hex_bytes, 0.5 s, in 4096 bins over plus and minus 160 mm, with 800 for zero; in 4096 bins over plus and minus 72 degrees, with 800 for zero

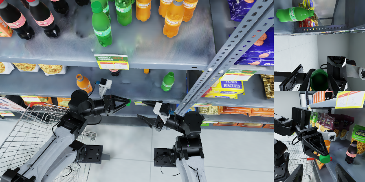R 22 658 189, -93 1 38, 38 -2 93, 55. L -44 696 230, 96 14 22, 16 -99 -6, 28. Camera 910, 0 93 37, 100 0 0

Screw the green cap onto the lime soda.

7D27988C78597F78286ED7AB89B7A07AF8087C6D5F
